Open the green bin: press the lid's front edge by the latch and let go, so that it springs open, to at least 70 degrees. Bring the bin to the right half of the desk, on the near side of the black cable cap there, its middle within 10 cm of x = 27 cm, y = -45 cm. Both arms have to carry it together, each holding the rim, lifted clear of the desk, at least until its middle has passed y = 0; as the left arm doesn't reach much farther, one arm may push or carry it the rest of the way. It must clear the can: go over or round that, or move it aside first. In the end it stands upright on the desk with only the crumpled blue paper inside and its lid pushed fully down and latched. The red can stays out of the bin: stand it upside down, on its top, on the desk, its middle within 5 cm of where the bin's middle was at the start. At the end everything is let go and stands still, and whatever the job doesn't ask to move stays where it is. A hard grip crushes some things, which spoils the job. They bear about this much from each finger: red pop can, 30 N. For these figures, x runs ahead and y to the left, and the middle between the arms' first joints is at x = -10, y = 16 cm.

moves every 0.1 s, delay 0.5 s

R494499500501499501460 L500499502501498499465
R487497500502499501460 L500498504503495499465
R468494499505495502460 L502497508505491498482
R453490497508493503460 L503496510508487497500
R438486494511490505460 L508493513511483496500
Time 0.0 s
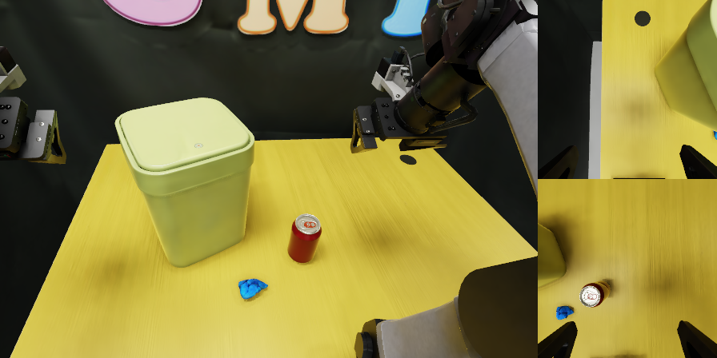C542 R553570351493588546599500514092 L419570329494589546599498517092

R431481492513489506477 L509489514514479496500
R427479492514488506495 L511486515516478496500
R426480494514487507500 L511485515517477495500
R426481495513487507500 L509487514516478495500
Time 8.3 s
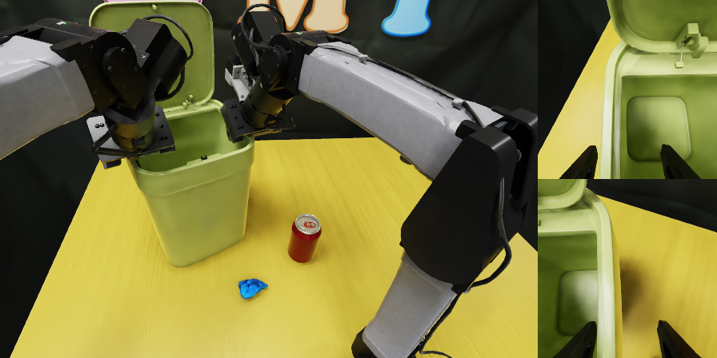C542 R492581374472579555588499548056 L447580351468578554585499552058

R492495504501497503500 L498498500
R495497502 L498498500
R498499500 L499498499
L499498499
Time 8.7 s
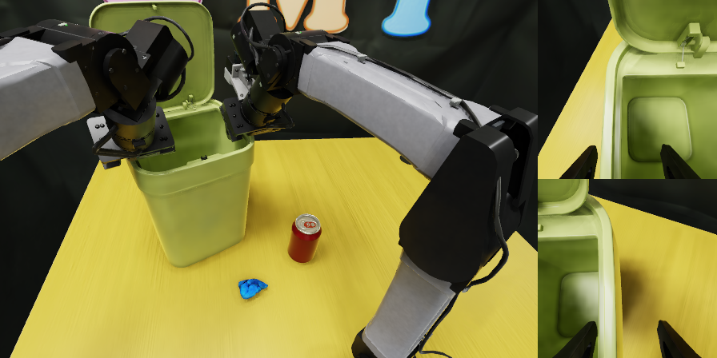C542 R491581375471578556588499548056 L447580351467577554585500552058

L500498499
hold
hold
hold
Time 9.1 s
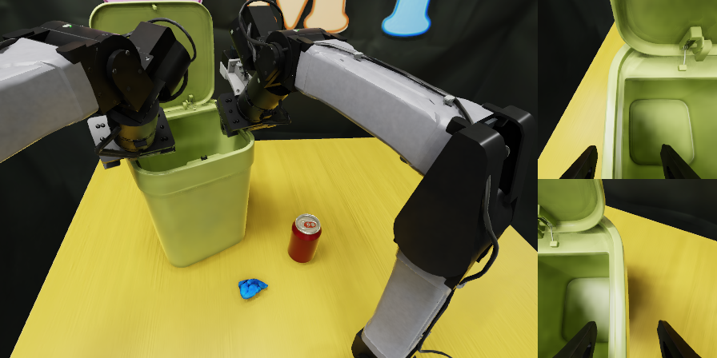C542 R489580376467576556586501550056 L447580352465576554585501553058

hold
hold
hold
hold
R500501499500501499460 L498500498500501499460
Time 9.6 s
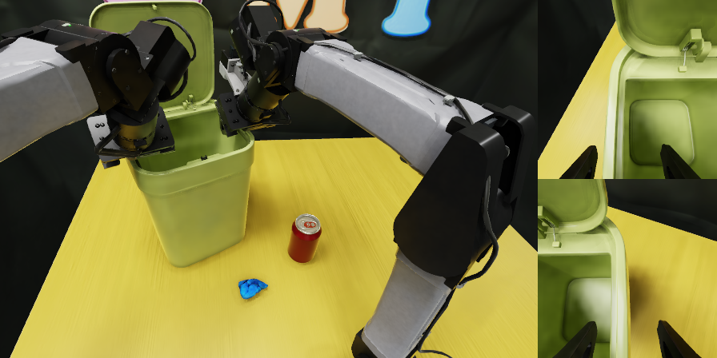C542 R488579376466576556586501551056 L446580352465576554584501554058

R499501499500501499460 L495500497500501499460
R499501499500501499463 L495500497500501499461
R499500498500501500483 L498500498501501498481
R499500498500501500487 L499500498501502498488
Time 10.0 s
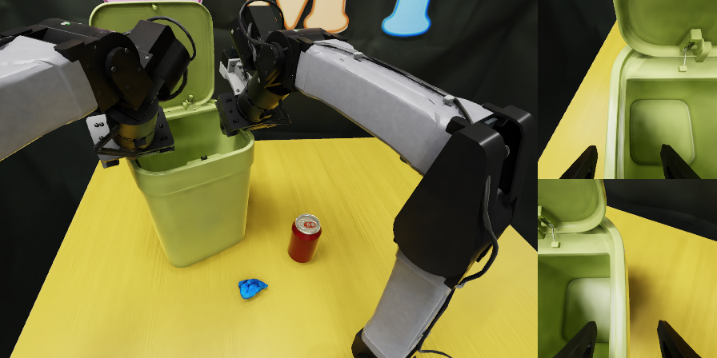C542 R488579376466576556586501551056 L446580351465576554584501554058

R500501498499502500487 L499500498501502498487
R502495499500502500487 L499494499501503499487
R504488500501503500490 L500487501502503500490
R510478502501505500490 L504476506502505501490
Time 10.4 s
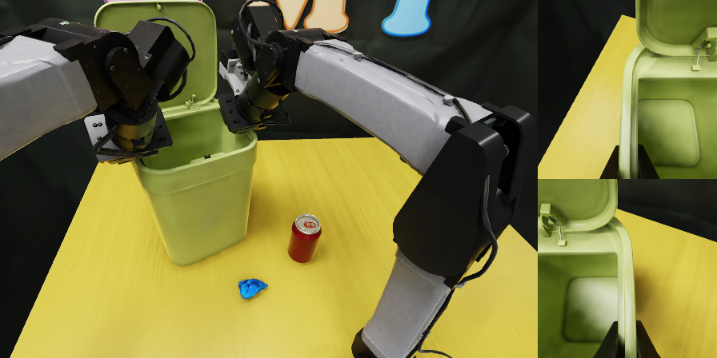C542 R488580377467576556586500551014 L446580351463576553584503554013

R517468504501506500490 L508466511502507501490
R528459513502510501490 L519458526502511501490
R539457520503513501490 L529458538503514500490
R552464527504516501490 L541467549503517499490
R560471529505518501490 L550476554503520498490
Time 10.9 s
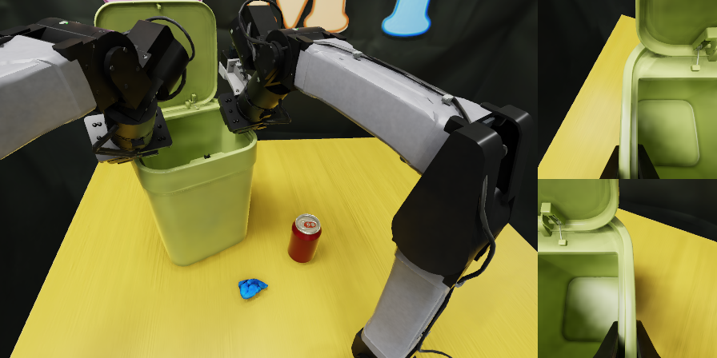C542 R489579376467577555586500551013 L446579351464577553584503553013

R566478527506520501490 L558485556505522497490
R568481526509522501490 L562489557508523496490
R570483516512524500490 L566492551511524495490
R574483508515527500490 L571491549514527495490
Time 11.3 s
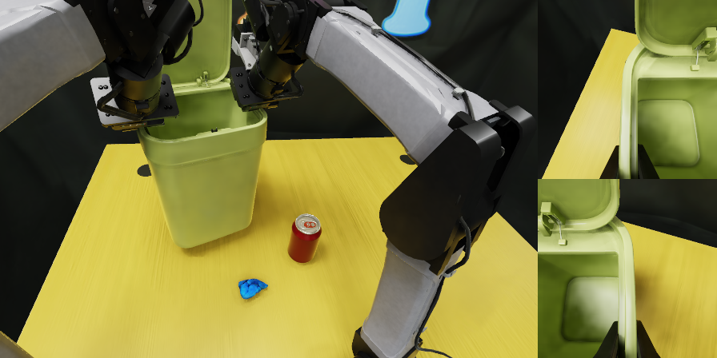C542 R496568381471576558590501544013 L451568359467575557589504546013

R573480496517528500490 L571488539515527495490
R569475490519527500490 L568483533517526495490
R557473489518523500490 L557480526516522496490
R547474491516520500490 L548480522513519496490
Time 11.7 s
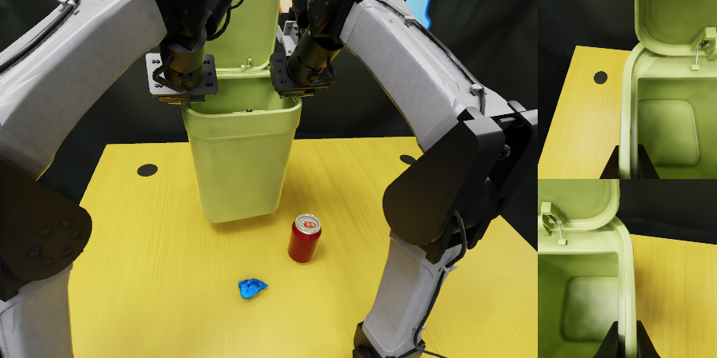C542 R515566389483576563596500526013 L467566376480575563596502528013

R535477496514515500490 L536482520511514496490
R526479498512512500490 L528483518510510496490
R518477500512508500490 L520482514509507496490
R514475501512507500490 L515479512510505496490
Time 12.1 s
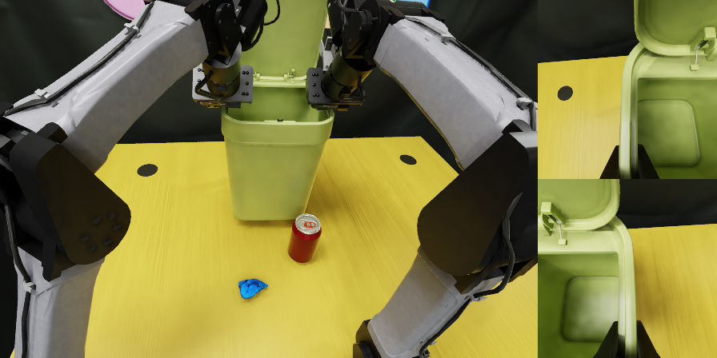C542 R535569386500574567600497504013 L485571385497573568600500505013

R512474501512506500490 L513479511510505496490
R511475500512506500490 L513480509509504496490
R511476500512506500490 L512480509509504496490
R511476500512506500490 L512480509509504496490
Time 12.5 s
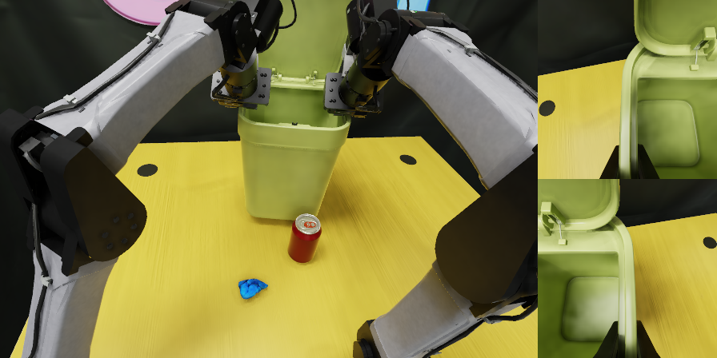C542 R543570383507572569600496493013 L493571387504572570600499495013

R510476501511504500490 L511481509508503496490
R506479504510503500490 L507483508507502496490
R501484505507501501490 L502488506505500497490
R498492506504500501490 L500496504502499498490
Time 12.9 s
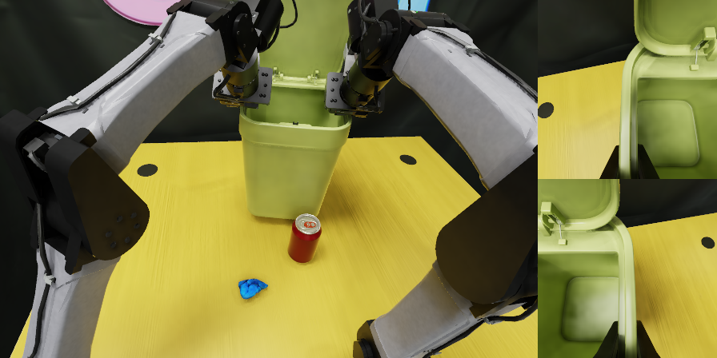C542 R544569383508572569600496492013 L494571388505571570600499493013

R497497505502499502490
R497498504
R496498504
R496498504
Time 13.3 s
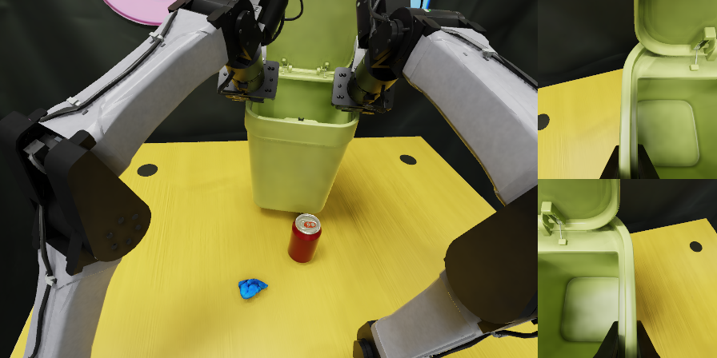C542 R547565382513567573599495487013 L498567389510566574599498488013

R497498503
R497498503
R497498503
R497498503
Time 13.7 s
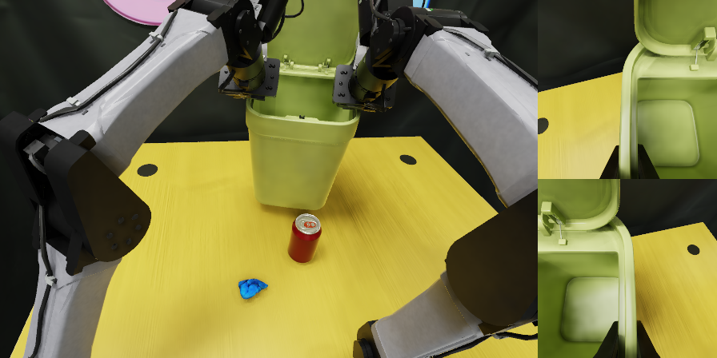C542 R547564383514566574599495486013 L498566390510565575599498488013

R498498503
R498498503
R498499503
R498509498496499500490 L500501500499499499540
R498519494492498499490 L500501500500499499540
R498519494492498498490 L499498495500501500540
R498517494492497497490 L498499489500502503540
R499516493493498497490 L496485473501503501535
R499515493493498497490 L496465458505503498516
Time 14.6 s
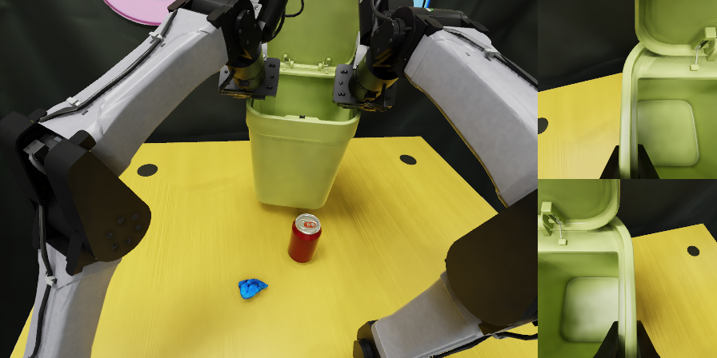C542 R547564383513565575599495486013 L498566390510565575599497489018

R504514491493500498490 L492452442507503487500
R508515490492502498490 L493450431508504477500
R520515486492507499490 L489473437503503470500
R531516483491511500490 L489493451500502465500
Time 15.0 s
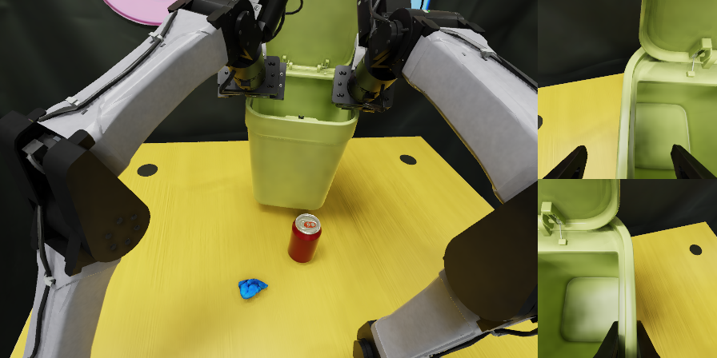C542 R547565384513566574599496487013 L498566390510565575599493492083

R546515478490517501490 L492515467496502464500
R555514474489521502490 L490529477494502464500
R563511469488526502490 L490531482494502464500
R566507466488528502490 L490526482495502463500
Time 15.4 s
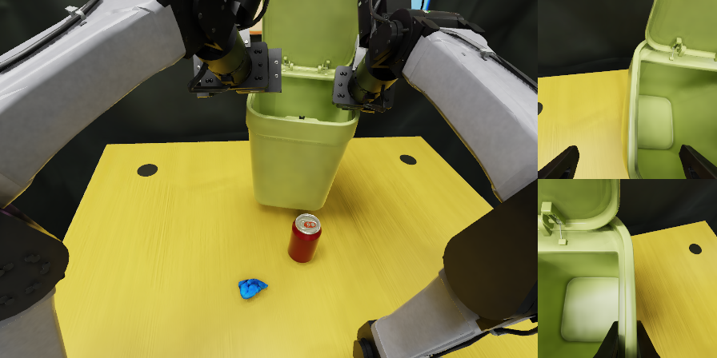C542 R548565384513566574599496486013 L494556376516561578598482493091

R567501464489531502490 L491521483497502462500
R568497463491532501490 L491520484498503462500
R565497460492533500490 L491523486498503463500
R562498457492533499490 L491524487498503464500
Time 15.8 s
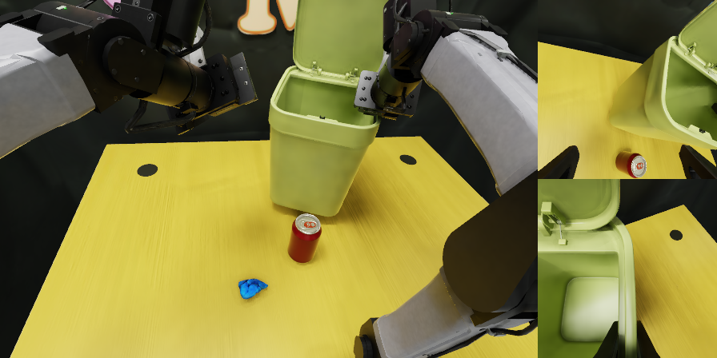C542 R560567381522570568596498472013 L488558361535554577586448498091

R558500455492534499490 L490524487499503465500
R555501455492534499490 L489524486499503465500
R551503455492535498490 L489523487500502469500
R548504455493535497490 L490521487501502472500
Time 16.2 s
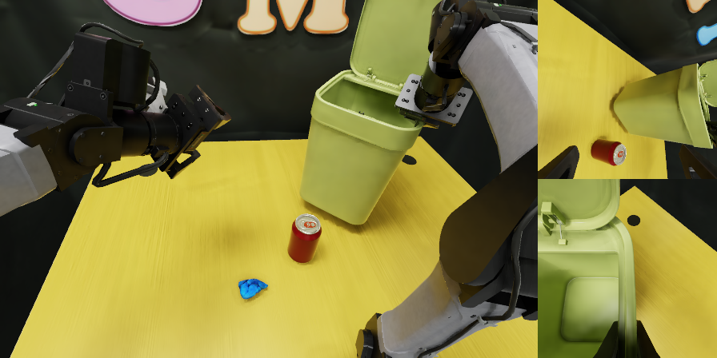C542 R582568375537575555583499444013 L480571355549546574560421510091

R543508456493535497490 L493517488502502478500
R539510457493534497490 L494517490501502483500
R529512463492530497490 L497516493501502490500
R521513468492525496490 L497516494500502494500
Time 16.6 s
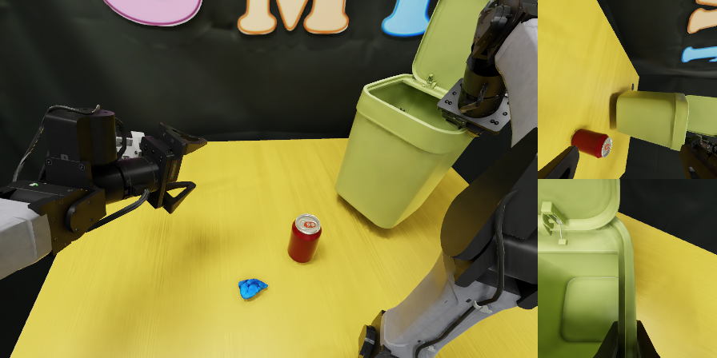C542 R603567366552576538559500419013 L473585352559533573526406521091

R511513473491519496490 L499512494
R506514475491516497490 L499511494501502501500
R503517476491513497490 L501510494501502503500
R501521478490511498490 L501512494501502504500
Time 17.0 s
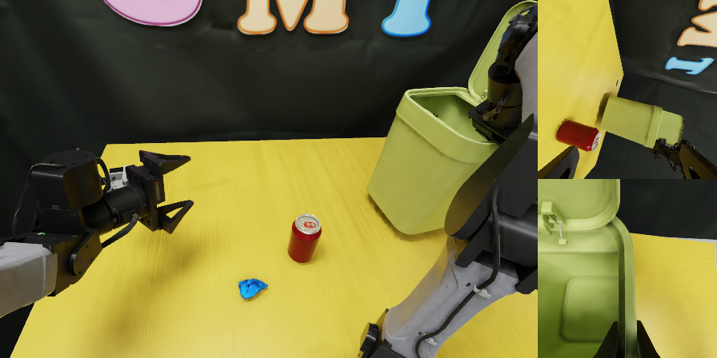C542 R619571357562577516525501403013 L469594349564519574497404528091

R500518482491509499490 L500512494500502504500
R501510486494507498490 L500512494500502504500
R502503489495506497490 L500512494500502504500
R502503490495504497490 L500511494501502504500
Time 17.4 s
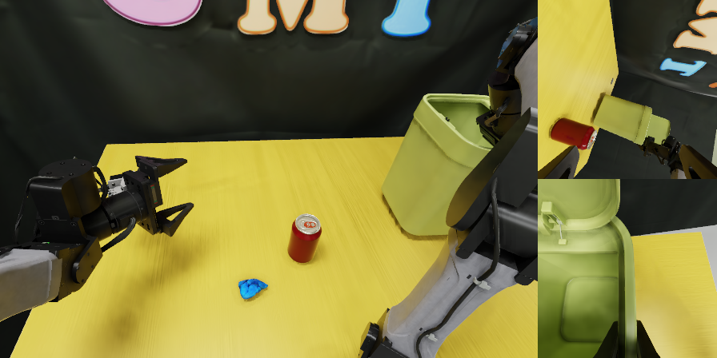C542 R623574354564576507508503400013 L468595349565516574491404528091

R501503488494503497490 L500508496501501504500
R500503487493502498490 L500504498501501503500
R499504486492502498490
R499503485491502498490
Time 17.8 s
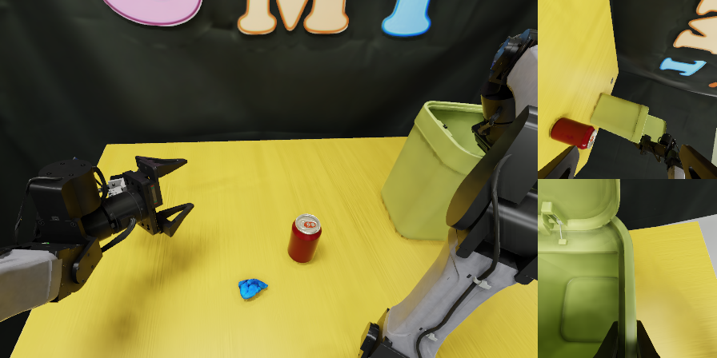C542 R623578353563578504502503400013 L468596349565516574491405528091

R499503485491502498490
R499502486492502498490
R499501486492502498490
R499500488493502499490
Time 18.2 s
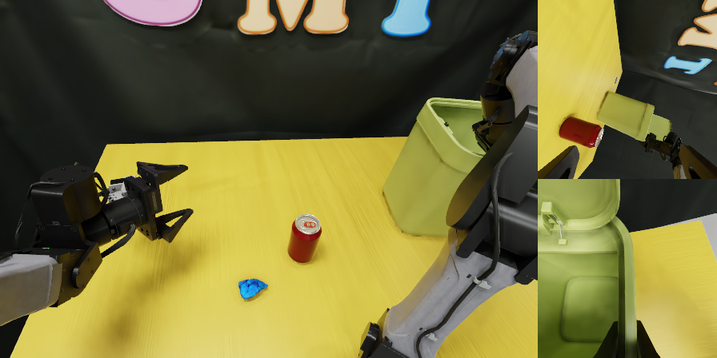C542 R624578355564577505500507400013 L468598348566517573494404528091

R499499490495501499490
R499499494
R499499498
hold
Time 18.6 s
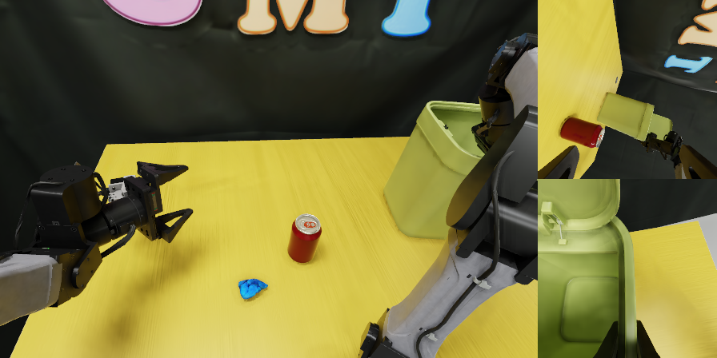C542 R624579353564576503499504400013 L468598348566517573495404527091

hold
hold
hold
hold
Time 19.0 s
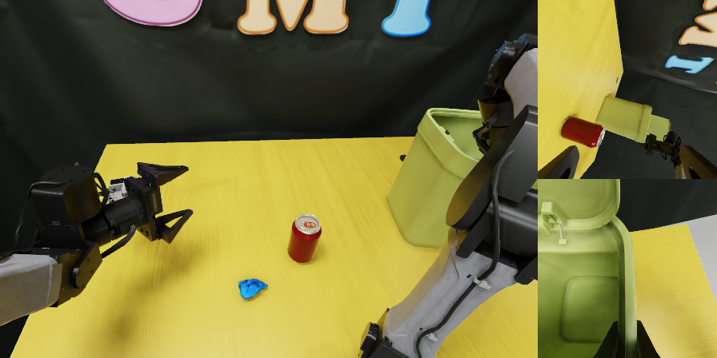C542 R624579351565576498497499400013 L468599348566518573495404528091

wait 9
R500499499500500500540
R500499499500500500540
R494496496499499501540
R488499494495498503540
R476490494495496502534
R465478493496494501515
R449469492497486499500
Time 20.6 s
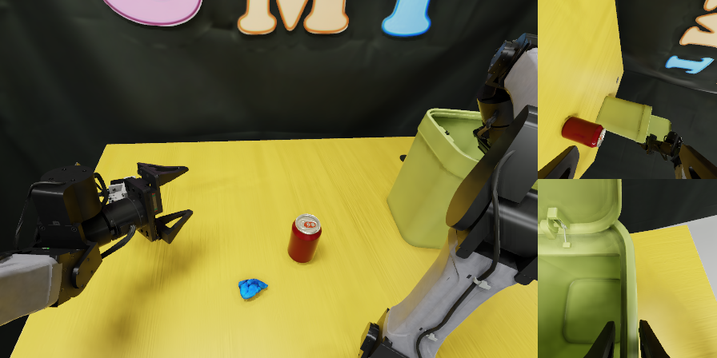C542 R625578351567574499496502400037 L468599348566518573495404528091

R438466491497480497500
R432482489494472498500
R433501489489467498500
R439525489483464499500
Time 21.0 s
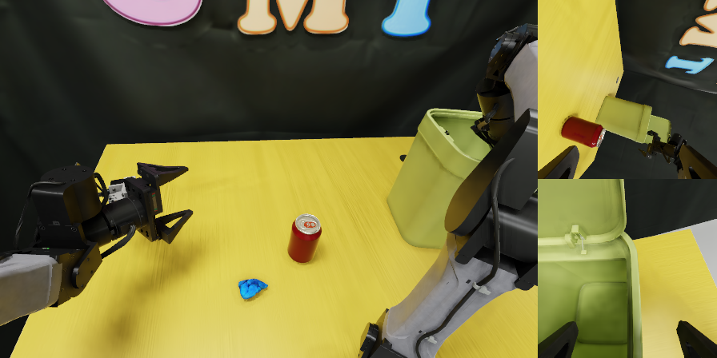C542 R622573353570572504497508400091 L468599348566518573495404529091

R443536495482462499500
R446544498482461500500
R446546500483460501500
R447548499483459501500
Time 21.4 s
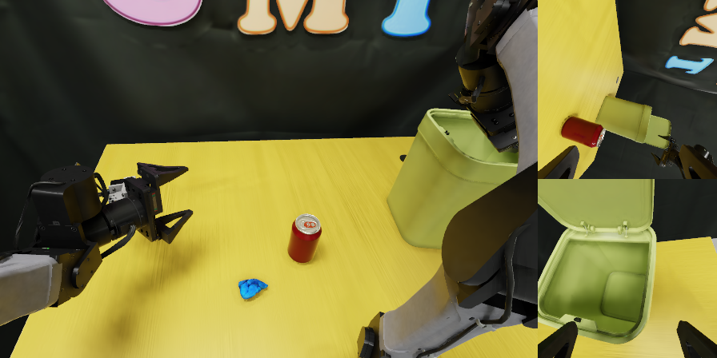C542 R601557352572564527519519404091 L468599348566518573495404529091

R446550499484458501500
R446553498484457501500
R446553498484457501500
R446553498484457501500
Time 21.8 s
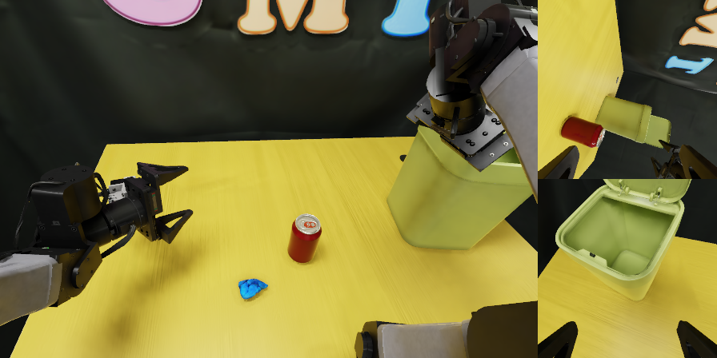C542 R584562348562564545551510415091 L468599348566518573495404529091

R445554497484456501500
R445555495485456501500
R445555493485455501500
R446554491486456501500
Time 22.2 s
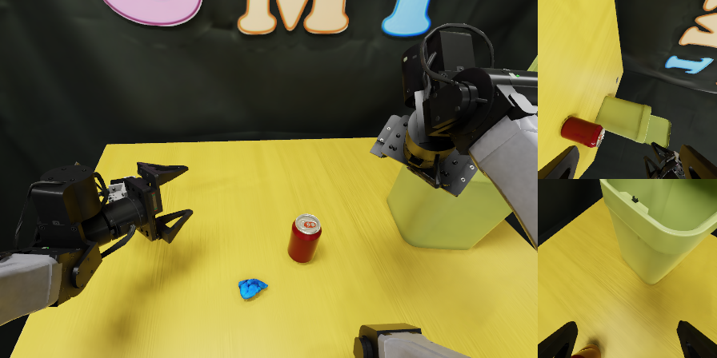C542 R569573345544568559578504438091 L468599348566518573495404528091

R446553490486456501500
R451551490487460501500
R455547489488463501500
R462540489489469502500
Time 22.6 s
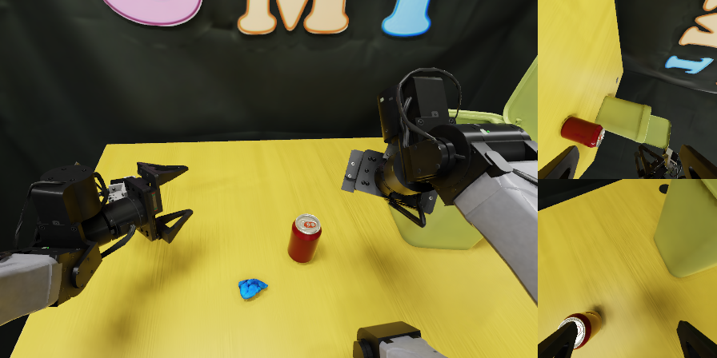C542 R557585343524572565594500465091 L468599348566518573495404528091

R467535489490473502500
R475529490490479502500
R480527489490484501500
R485523490491487501500
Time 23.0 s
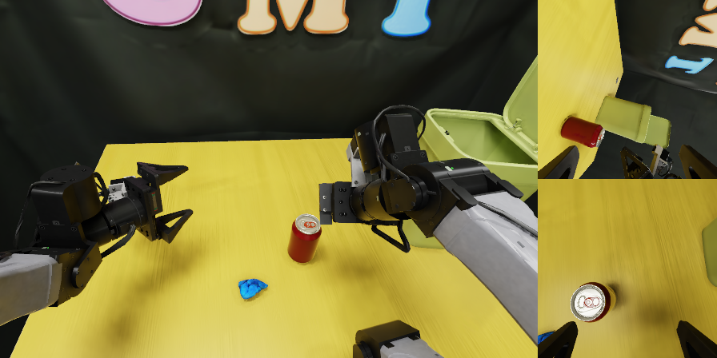C542 R544598341502578563600497500091 L468599348566518573495404528091

R488521490490489500500
R490520491491491500500
R490519491491491501500
R490519491491492501500
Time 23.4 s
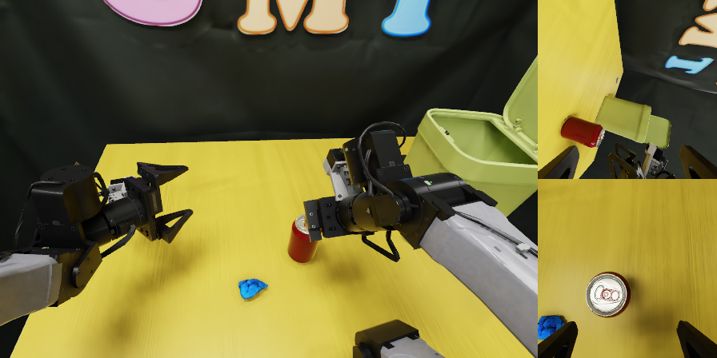C542 R537605340489580559598498521091 L468599348566518573495404528091

R491519490490492501500
R492516491492493501500
R494512493493495501500
R497508494495497500500
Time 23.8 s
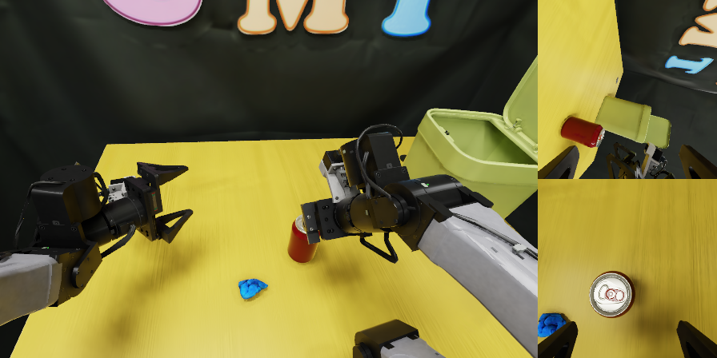C542 R536606339488580558597497524091 L468599348566518573495404528091

R499504495497499500500
R501501496
R502501497
R502500498
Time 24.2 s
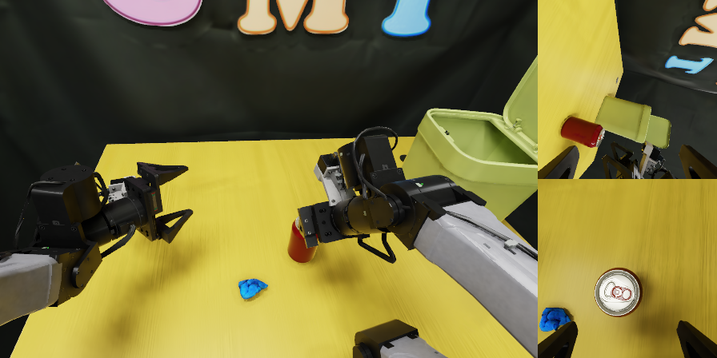C542 R534609338484583554596499529091 L468599348566518573495404528091

R501500499
R501499499
hold
hold
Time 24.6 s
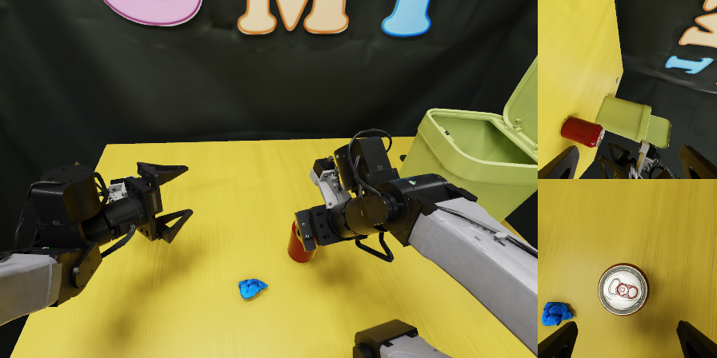C542 R533611338483584551595501531091 L468598348566518573495404528091

hold
hold
hold
hold
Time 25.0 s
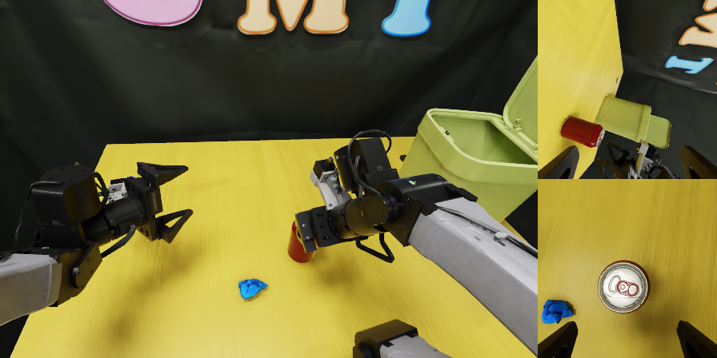C542 R533611337483585550595501531091 L468598348566518573495404528091

R495504512504499501495
R490508523507499502495
R486523531507499502495
R485532537506499502495
R489533529503499501495
R493524521502500501495
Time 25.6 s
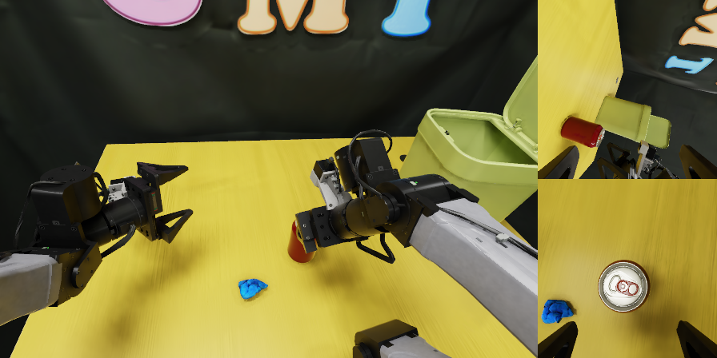C542 R533611337483585550595501531090 L468598348566518573495404528091

R495507516504500501495
R496499515505500502495
R497499511504500501495
R498499509503500501495
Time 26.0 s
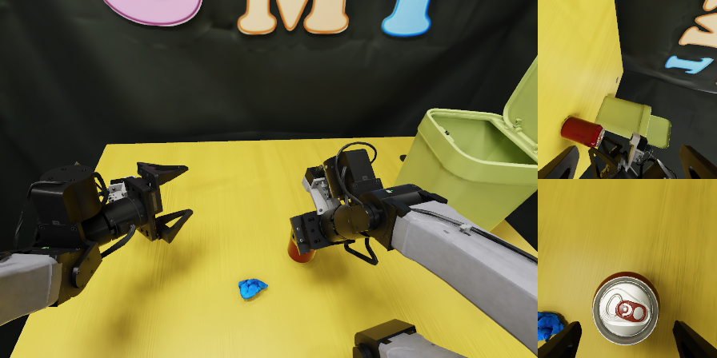C542 R531621341483585549595501532083 L468598348566518573495404528091

R498500507502500500495
R498501507502500500495
R499501506502500500495
R499500504501500500495
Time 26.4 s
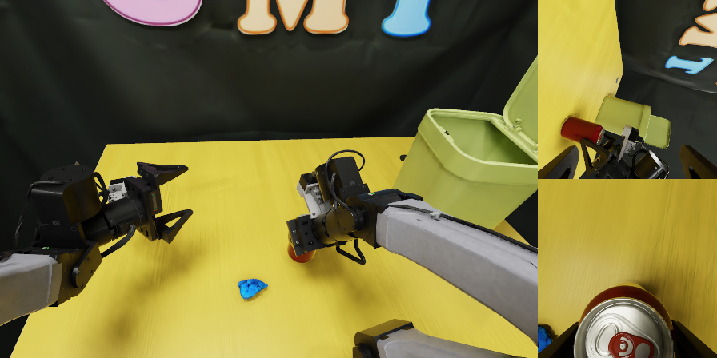C542 R530625344483585549595501532076 L468598348566518573495404528091

R500500502501500500495
R500500500500500500495
R500500500500500500495
R500500500500500500495
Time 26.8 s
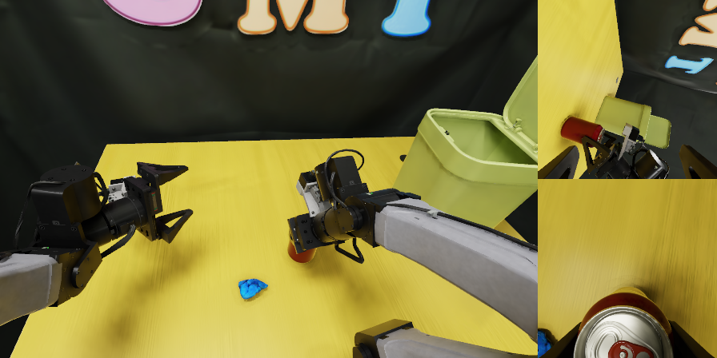C542 R530625345482585550595501532069 L468598348566518573495404528091

R501496495497500500507
R503492490495500499500
R498471489493501503500
R493451490491501507500
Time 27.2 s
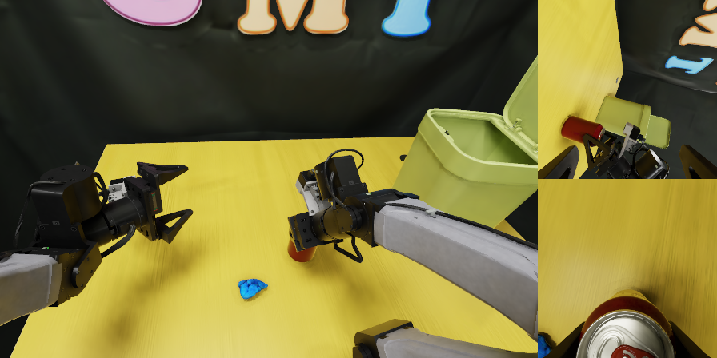C542 R529625346482584551595501532065 L468598348566518573495404528091

R479433500491504520500
R468430504489507531500
R464449504485508536500
R463465504482508538500
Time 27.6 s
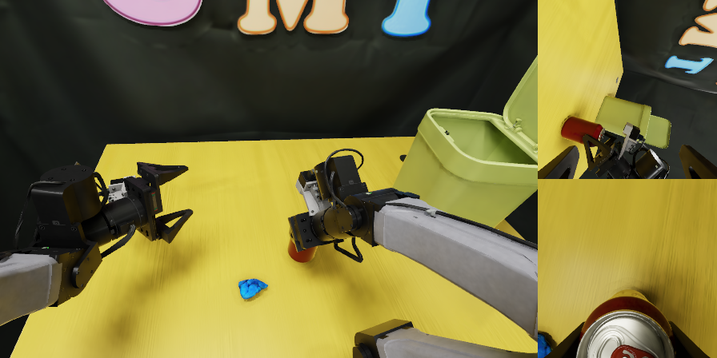C542 R530625345482585550595501532065 L468598348566518573495404528091

R462476505481508539500
R461476508483508541500
R460474513486508542500
R460472517489508542500
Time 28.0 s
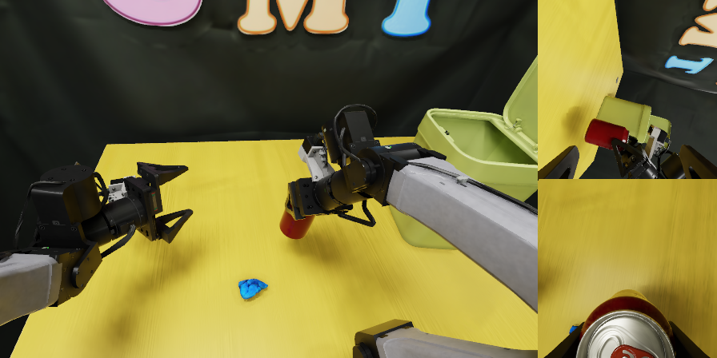C542 R523605350469582549594518529065 L468598348566518573495404528091

R461475518489508542500
R462481517487507542500
R464483516487507542500
R464481516488506542500
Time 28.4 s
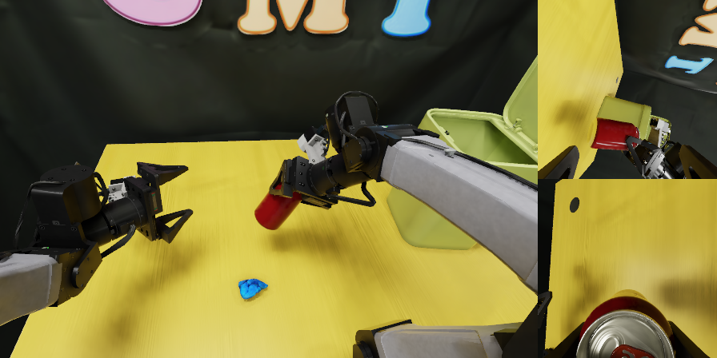C542 R514601352446575539584553514065 L468598348566518573495404528091

R466480514490505540500
R467479513492504538500
R471480509494503533500
R475481507495502529500
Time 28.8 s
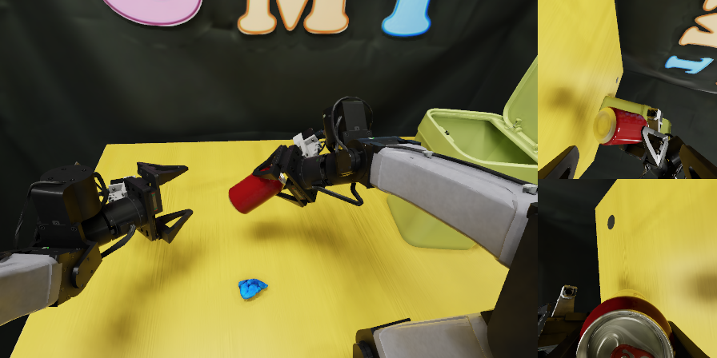C542 R504599357426556538560580498065 L468598348566518573495404528091

R480483506497501523500
R483486504498500519500
R488490501498499513500
R491493499499499509500
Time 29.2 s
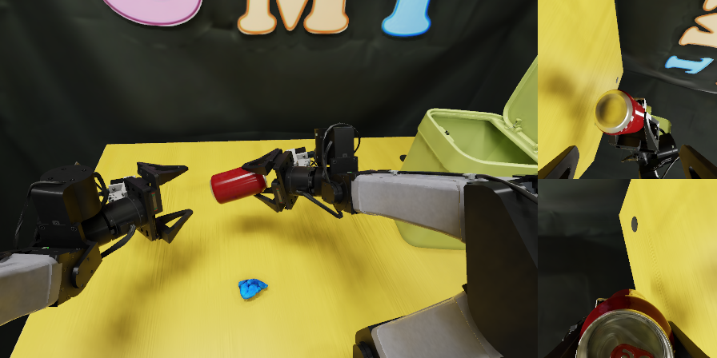C542 R496602361415535539529594481065 L468598348566518573495404528091

R494492499500498506500
R495494498501498504500
R497495498501498502500
R497495498
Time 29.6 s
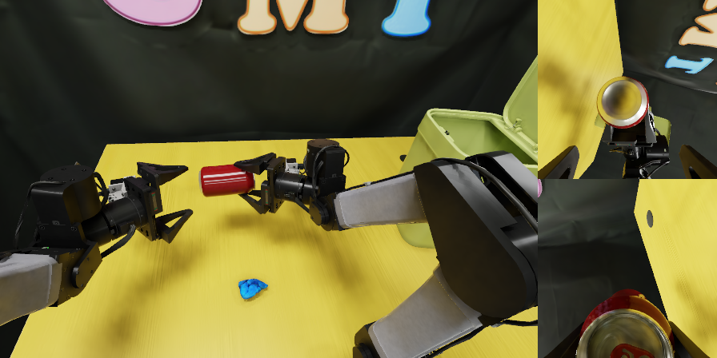C542 R491603363411522541511596473065 L468598348566518573495404528091

R497496497
R497497497
R497497498
R498497498
